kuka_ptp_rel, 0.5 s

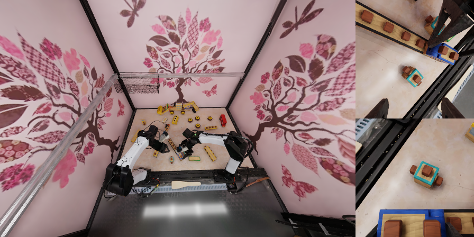R joints 49 103 63 -35 -41 -65, 151 36 68, -37 58 -73, 86 50 -4, 63. L joints -15 68 51 -65 34 15, 170 160 129, -5 -56 -83, -53 -69 50, 55. Camera -140 80 871, 64 -3 -77, -4 -100 0

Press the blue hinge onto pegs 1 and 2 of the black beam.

R: PTP_REL {A1 6.33, A2 3.16, A3 22.10, A4 -18.63, A5 21.50, A6 34.65}
R: GRIP(22.3)
L: PTP_REL {A1 8.62, A2 0.60, A3 15.49, A4 -4.08, A5 -18.89, A6 -8.82}
